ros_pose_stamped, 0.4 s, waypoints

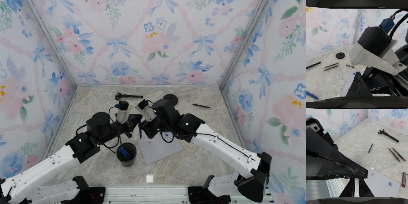R 228 22 285, 34 69 -63, 78 -58 -21, 9. L 245 28 328, 61 -77 -18, -75 -63 20, 0. Camera -126 -18 888, 63 -1 -78, -1 -100 1
right_pose: {position: {x: 0.2280, y: 0.0222, z: 0.2848}, orientation: {x: -0.827, y: -0.364, z: -0.328, w: 0.274}}
right_gripper: {position: 0.0093}
left_pose: {position: {x: 0.2450, y: 0.0280, z: 0.3280}, orientation: {x: 0.721, y: -0.264, z: 0.544, w: 0.338}}
left_gripper: {position: 0.0000}

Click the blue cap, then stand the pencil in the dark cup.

right_pose: {position: {x: 0.2271, y: 0.0208, z: 0.2790}, orientation: {x: -0.828, y: -0.366, z: -0.326, w: 0.273}}
right_gripper: {position: 0.0000}
left_pose: {position: {x: 0.2583, y: 0.0589, z: 0.3481}, orientation: {x: 0.750, y: -0.233, z: 0.530, w: 0.320}}
